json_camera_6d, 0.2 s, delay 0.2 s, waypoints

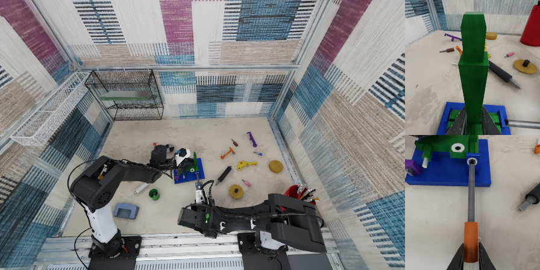R -5 296 717, -10 -12 99, 98 -17 8, 16. L -47 143 792, 93 -1 36, 24 75 -61, 16. Camera 794, -1 -62 -78
{"right": {"position": [-0.005, 0.296, 0.717], "rotation": [-0.155, -0.978, -0.140, 0.982, -0.168, 0.082], "gripper": 0.016}, "left": {"position": [-0.047, 0.143, 0.792], "rotation": [0.263, -0.656, -0.708, 0.243, 0.755, -0.609], "gripper": 0.016}}

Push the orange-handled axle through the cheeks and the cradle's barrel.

{"right": {"position": [-0.008, 0.286, 0.724], "rotation": [-0.173, -0.975, -0.139, 0.981, -0.183, 0.064], "gripper": 0.000}, "left": {"position": [-0.046, 0.143, 0.792], "rotation": [0.263, -0.655, -0.709, 0.245, 0.756, -0.607], "gripper": 0.000}}
